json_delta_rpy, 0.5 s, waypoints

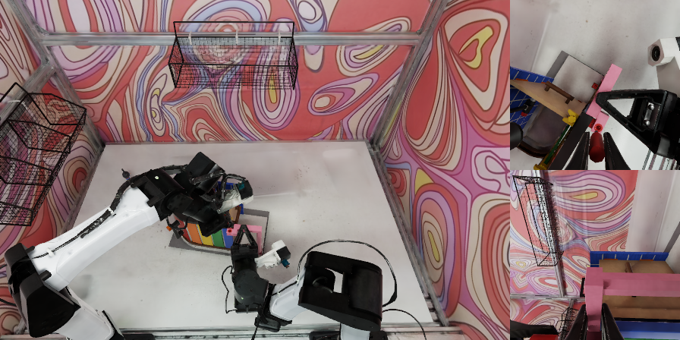R 249 -32 169, 100 5 2, 2 0 -100, 11. L 246 8 224, 18 -44 -88, -93 -37 0, 12. Camera -120 -59 872, 64 -1 -77, -1 -100 0

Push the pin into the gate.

{"right": {"position": {"x": 2.6, "y": 0.1, "z": -1.0}, "rotation": {"roll": -0.1, "pitch": 0.0, "yaw": -2.7}, "grip": 0.00}, "left": {"position": {"x": 0.3, "y": 0.0, "z": 0.1}, "rotation": {"roll": 0.0, "pitch": -0.1, "yaw": 0.1}, "grip": 0.06}}
